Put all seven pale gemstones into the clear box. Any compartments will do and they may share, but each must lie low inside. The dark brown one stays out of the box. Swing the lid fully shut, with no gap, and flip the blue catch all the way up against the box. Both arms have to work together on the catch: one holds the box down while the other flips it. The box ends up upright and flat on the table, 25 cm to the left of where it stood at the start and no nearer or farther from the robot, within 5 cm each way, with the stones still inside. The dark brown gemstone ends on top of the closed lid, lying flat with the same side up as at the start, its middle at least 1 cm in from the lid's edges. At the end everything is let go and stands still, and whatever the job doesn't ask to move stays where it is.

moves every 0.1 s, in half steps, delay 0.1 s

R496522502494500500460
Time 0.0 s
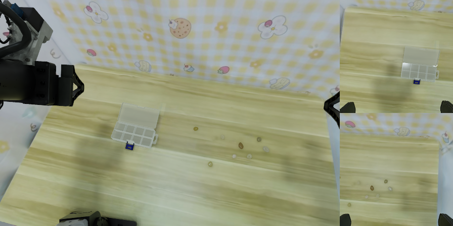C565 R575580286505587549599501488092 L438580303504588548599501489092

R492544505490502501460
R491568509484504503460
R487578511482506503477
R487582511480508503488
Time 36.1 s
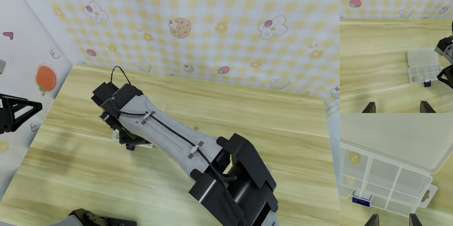C565 R471645293497600503599503511033 L415594300540571558591478465049

R563486488
R561486488500494502500
R567486486500494502500
R585486480
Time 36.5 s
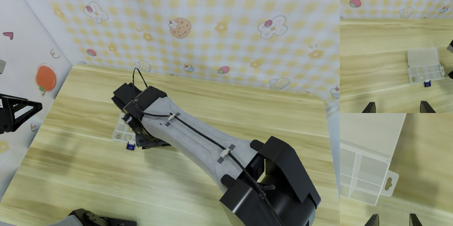C565 R483644290498600503599502512033 L415594300540571558591478465049

R559482490502494504500
R559484488502494504500
R567490486500494504500
R587492478
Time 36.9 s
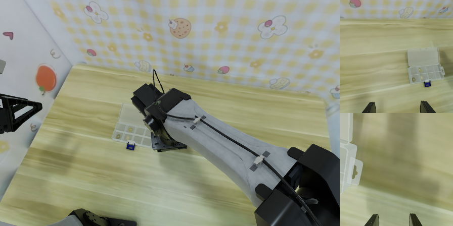C565 R494643288498600502599501512033 L415594300540571558591478465049

R561490488500494504500
R557488486502492504500
R565492482500492504500
R583494476498494502500
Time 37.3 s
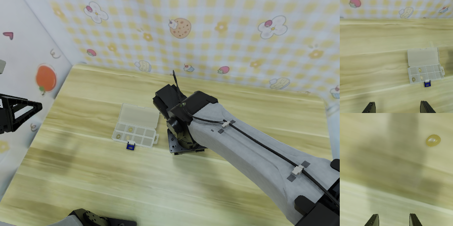C565 R505643285499600502599501512033 L415594300540571558591478465049

R557492486500494504500
R555494484502492504500
R565498480500492504500
R584496474500494502500
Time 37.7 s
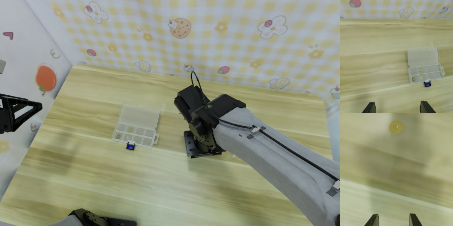C565 R516643283500600501599500511033 L415594300540571558591478465049

R557496484500492504500
R555496484500490504500
R565500480500490502500
R582500473498492502500
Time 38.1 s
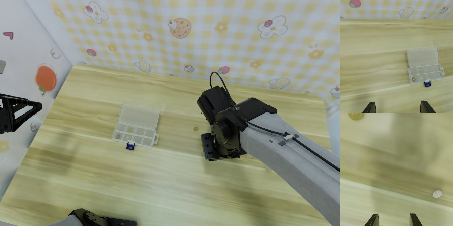C565 R527642281500600501599500511033 L415594300540571558591478465049

R555498480500492502500
R555500478500490502500
R566502474498490502500
R584502470498492502500
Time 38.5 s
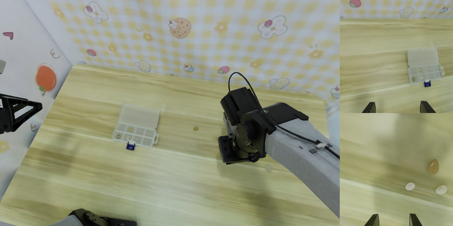C565 R538642279500600501599500511033 L415594300540571558591478465049

R555500476498490502500
R552502474498488502500
R564504470496490500500
R582504465496492500500
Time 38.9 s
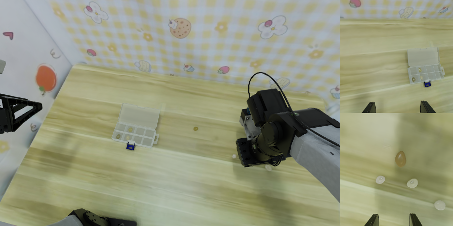C565 R549642277500600501599500510033 L415594300540571558591478465049

R554504472498490500500
R544520475498486500500
R538532475498488502500
R542538475496490502500
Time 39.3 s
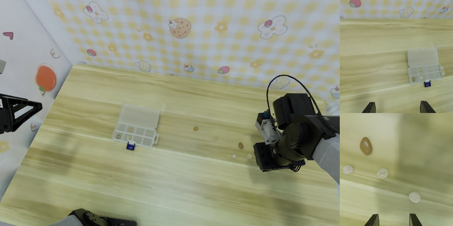C565 R559643274501600500599499511033 L415594300540571558591478465049

R535532480498490502500
R527530482498490502500
R515524483496492502500
R507526486496492502500
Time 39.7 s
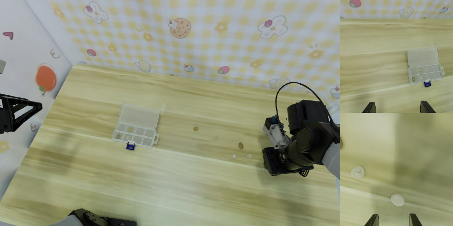C565 R565646272501600501599499512033 L415594300540571558591478465049

R501528486496494502500
R501532484494496502500
R501532484494496502500
R501532486494496502500
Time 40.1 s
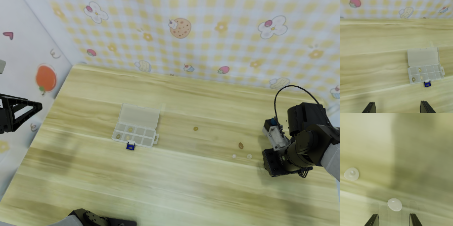C565 R566649272501600501599499514033 L415594300540571558591478465049

R501530484494498502500
R501526484
R501520484
R501516486
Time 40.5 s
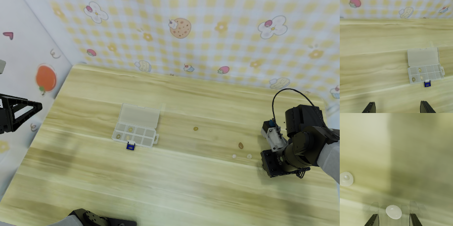C565 R566652272501600500599499514033 L415594300540571558591478465049

R501514486
R499514486
R499510488
R498506494
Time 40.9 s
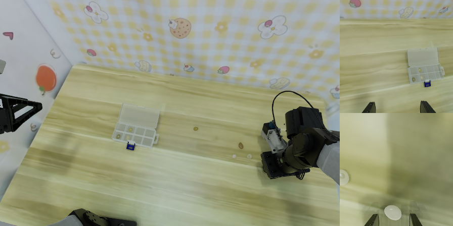C565 R566653271501600499599499514033 L415594300540571558591478465049

hold
hold
hold
hold
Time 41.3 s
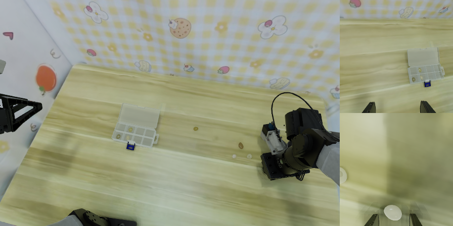C565 R566653270501600498599499515033 L415594300540571558591478465049

hold
R500506504
R500510506
R500508502
R500504500
R500504500500500500467
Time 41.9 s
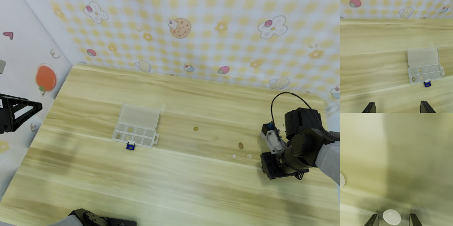C565 R566654271501600499599499515033 L415594300540571558591478465049

R500504500500500500467
R498504496498500502486
R498504496498500500486
R498504496498500500486
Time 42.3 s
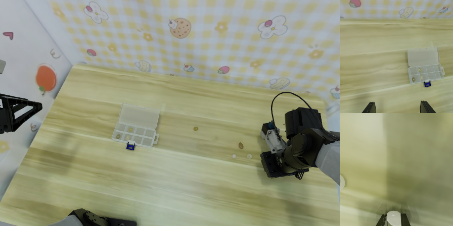C565 R566654272501600500599499515015 L415594300540571558591478465049

R498482496
R498458496
R469428510
R443398542512500499490
R424412561520502497490
R418440558518508499490
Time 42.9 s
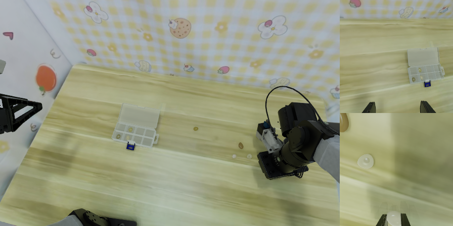C565 R560647270500600493598501519015 L415594300540571558591478465049

R415466544512512501490
R438476532508514501490
R436480530506514502490
R426478535506512502490
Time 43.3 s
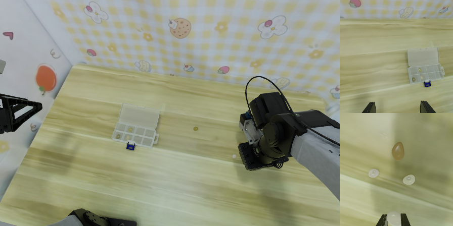C565 R549644275501600497598500519015 L415594300540571558591478465049

R413478542506510502490
R432478535508512501490
R432478533506512502490
R424478535508512503490
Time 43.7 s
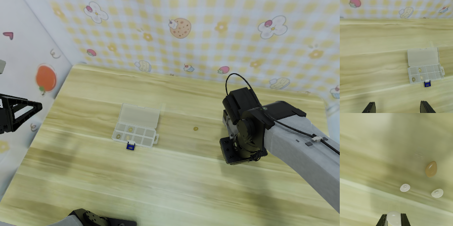C565 R537644279502600497598499518015 L415594300540571558591478465049

R410478540508510503490
R430480531506510504490
R430478531506510504490
R422478533506510504490
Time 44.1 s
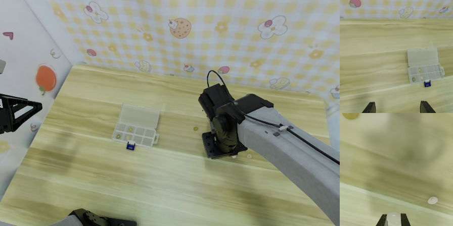C565 R526644283502600498598499517015 L415594300540571558591478465049

R408478536506508504490
R428480527504508504490
R430480527504508504490
R422478529504508502490
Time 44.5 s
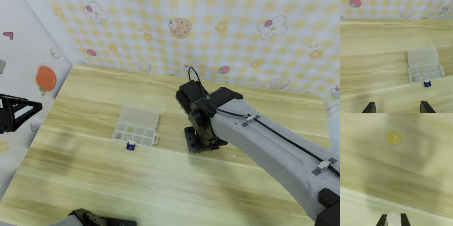C565 R515644287501600498599499517015 L415594300540571558591478465049

R406480534506506504490
R425480525506506504490
R429480523504508504490
R422478527504508504490
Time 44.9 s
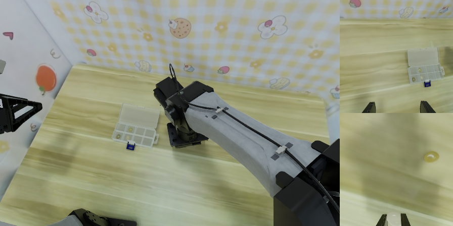C565 R503644290501600498599499517015 L415594300540571558591478465049

R406480532506506504490
R425482521504506504490
R425480521504506504490
R421478525504508504490
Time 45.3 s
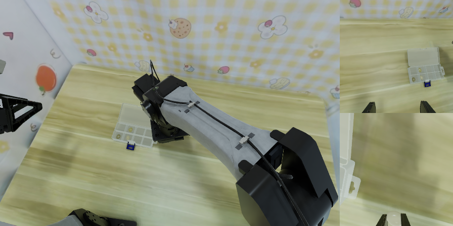C565 R492644294501600498599499516015 L415594300540571558591478465049

R406480530506506504490
R425484521504506504490
R427486521504506504490
R431484521504506504490
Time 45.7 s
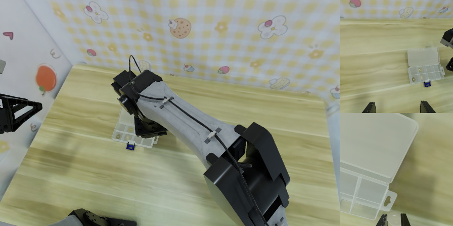C565 R480644298501600499599499516015 L415594300540571558591478465049

R427484521506506506490
R435486514504504504490
R445486512504504504490
R460486509504504504490
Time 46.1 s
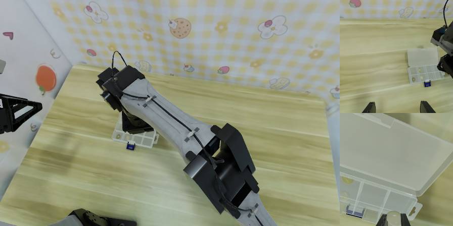C565 R471645301501600499599499515015 L415594300540571558591478465049

R472492504504504504490
R478496501504504504490
R480500501504504504490
R480502499
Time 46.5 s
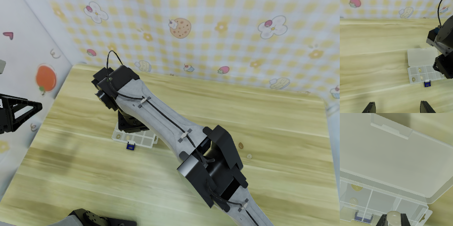C565 R468646302501600499599499514015 L415594300540571558591478465049

R478504501
R478506499
R478506499
R478496501504502504490
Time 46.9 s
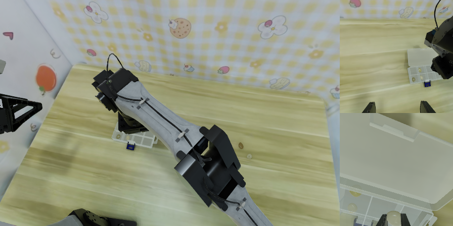C565 R468649302502600498599498514015 L415594300540571558591478465049

R480488503506502506490
R482488501504502504490
R482488501504502504490
R484488499
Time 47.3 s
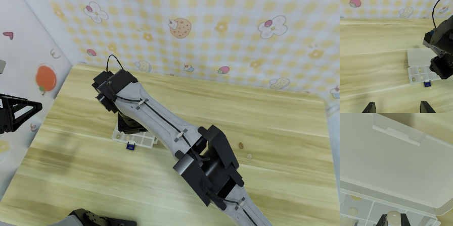C565 R467649303501600499599499514015 L415594300540571558591478465049

R486488499
R488488497
R492490501
R498494502
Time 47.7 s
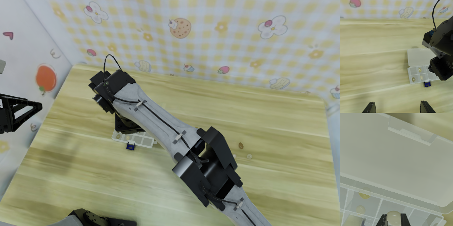C565 R465648302500600500599500514015 L415594300540571558591478465049

hold
hold
hold
hold
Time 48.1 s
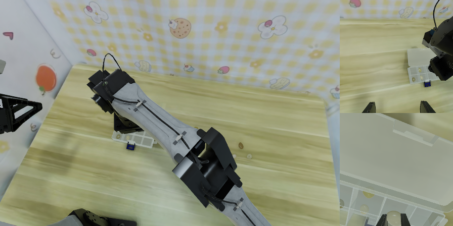C565 R464648303499600501599501513015 L415594300540571558591478465049

hold
R502500500500500500515
R502496500500500500515
R502478500500500500513
R502462500
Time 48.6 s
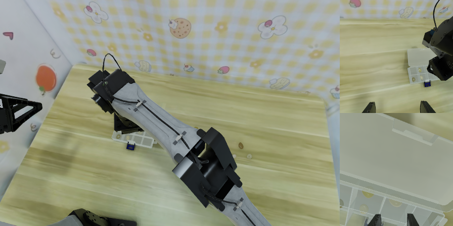C565 R465647302500600500599500513029 L415594300540571558591478465049

R516466501
R532482498
R563484486
R579460487504500506500
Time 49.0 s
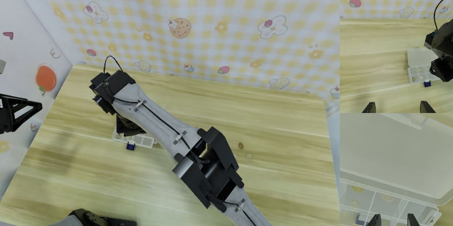C565 R468649300503600497599498513030 L415594300540571558591478465049

R589452488506500506500
R588458490506500506500
R585464486506498506500
R585466484506496506500
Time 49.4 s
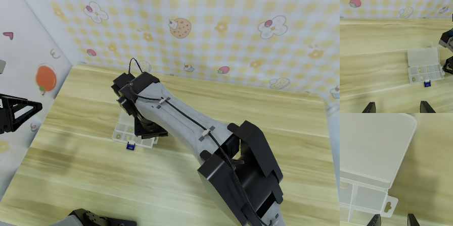C565 R482647297503600497600498509030 L415594300540571558591478465049

R587466484506496506500
R585466484506496506500
R585470484508496505500
R585474482508494505500
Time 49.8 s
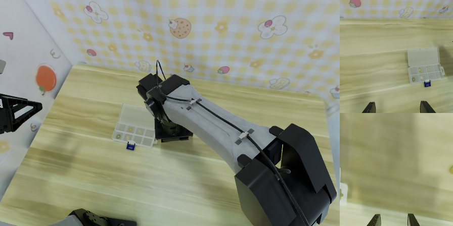C565 R497646294503600496600498508030 L415594300540571558591478465049

R587476482506494504500
R587476482506494504500
R585478484508494503500
R587480482508494503500
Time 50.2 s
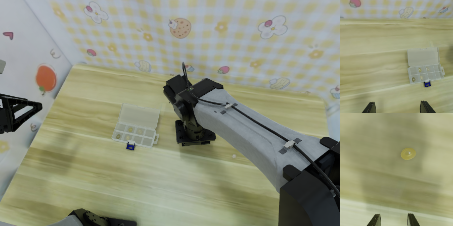C565 R511645290502600496600498506030 L415594300540571558591478465049

R585480482508494503500
R587482482508494503500
R587484482508492503500
R587484482508492503500
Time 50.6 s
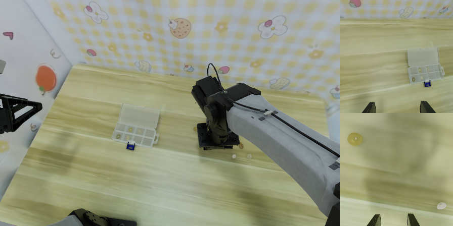C565 R525644287502600496600499504030 L415594300540571558591478465049

R585486482508492501500
R585488480508492501500
R585490480506492502500
R575506481506490502500
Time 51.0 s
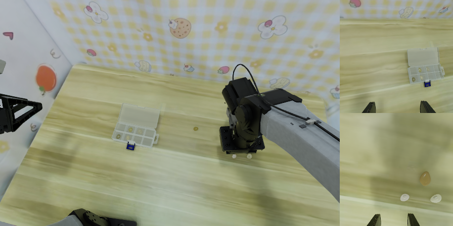C565 R540643284501600496600499502030 L415594300540571558591478465049

R561520484508490501500
R547526483506488500500
R537522486504490500500
R529514490506490500500
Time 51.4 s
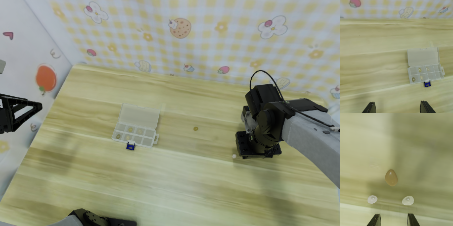C565 R549647282500600496600500502030 L415594300540571558591478465049

R520506493506492500500
R514508493506492500500
R508510495506494502500
R508514493506496500500
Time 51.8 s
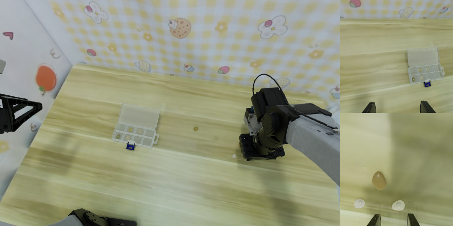C565 R552650281500600497600500504030 L415594300540571558591478465049

R506514494
R505516492
R507518491
R507516491
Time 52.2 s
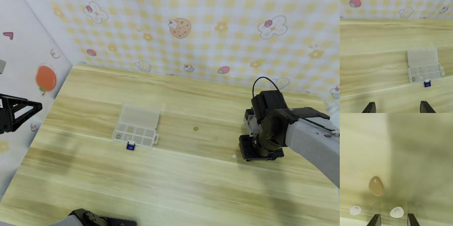C565 R552652281500600499600500504030 L415594300540571558591478465049

R505510492
R505508492
R505506492
R505506490
R505506492
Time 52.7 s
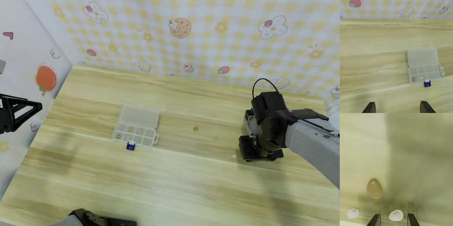C565 R553653281500600499600500504030 L415594300540571558591478465049

R504504494
hold
hold
R500496502
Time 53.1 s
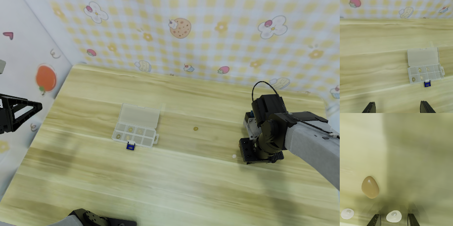C565 R553654280501600498600500506030 L415594300540571558591478465049

R500496502
R500496502
R500496502
R500496502
hold
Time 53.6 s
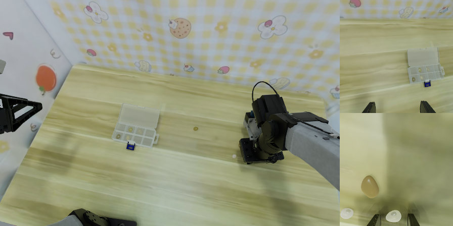C565 R553654280501600499600499506030 L415594300540571558591478465049

hold
hold
hold
R500504500
R500510500
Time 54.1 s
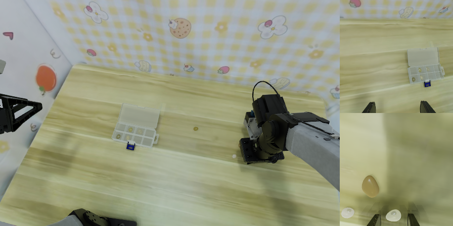C565 R553654280501600499600499506030 L415594300540571558591478465049

R500508498498500500470
R502506498496500500470
R502506498496500500487
R500506498498500500487
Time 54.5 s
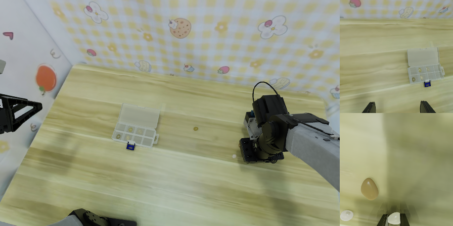C565 R553654281501600500600499506014 L415594300540571558591478465049

R498506498498498500487
R498484496
R496460498
R466430506
R438402530508500501490
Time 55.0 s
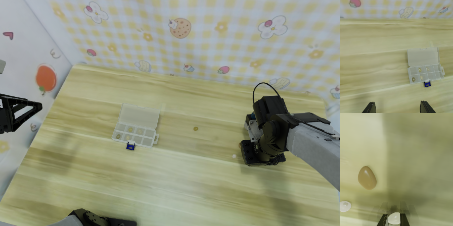C565 R553652278501600495600499506014 L415594300540571558591478465049

R414422540512502501490
R408454536510506501490
R409480522504510502490
R437492514498512502490
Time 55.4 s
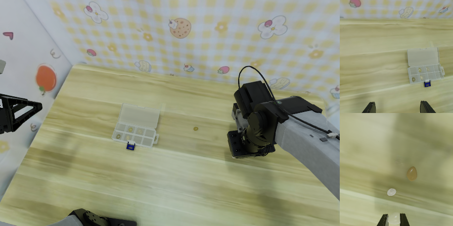C565 R541642283501600501599499511014 L415594300540571558591478465049

R437498514498512500490
R425498515498510500490
R407498518498508502490
R433498512498508500490
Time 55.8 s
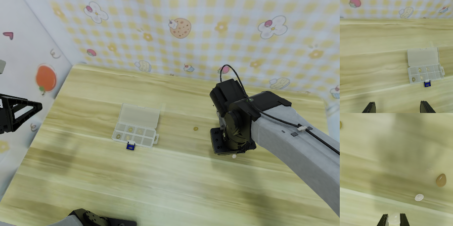C565 R530641285501600501599499510014 L415594300540571558591478465049

R433498512498510500490
R425498513498510500490
R409500518498508500490
R433500510498508500490
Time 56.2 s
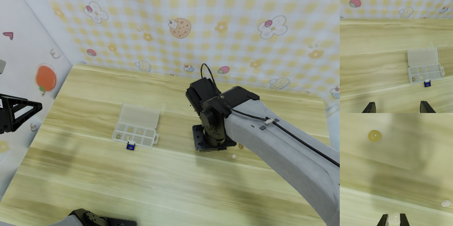C565 R518641287501600501600499510014 L415594300540571558591478465049

R433500510498508500490
R425498513498508500490
R407500516498506500490
R428504509498506500490
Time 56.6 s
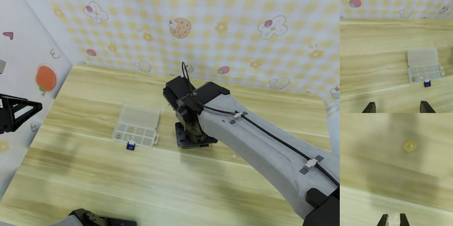C565 R507641289501600501600499510014 L415594300540571558591478465049

R430504509498508500490
R425502511498508500490
R407502514498506500490
R428504507498506500490
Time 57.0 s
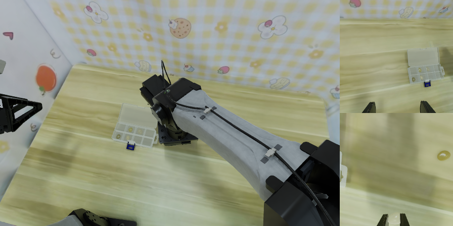C565 R496641291501600501600499509014 L415594300540571558591478465049

R430506507498506500490
R424504507498508500490
R407506512498506500490
R428510503
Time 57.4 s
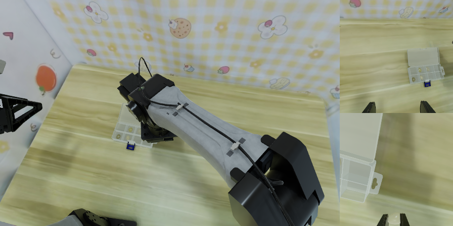C565 R484640293501600501600499509014 L415594300540571558591478465049

R432512504
R436512504498506500490
R430512507
R440516498
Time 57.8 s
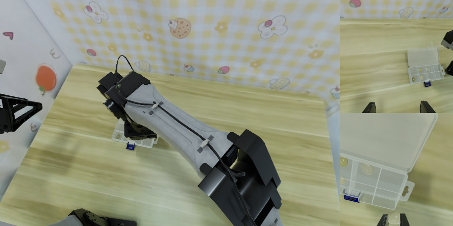C565 R474641296500600501600500509014 L415594300540571558591478465049

R450516497
R464514498
R474520498
R482524495
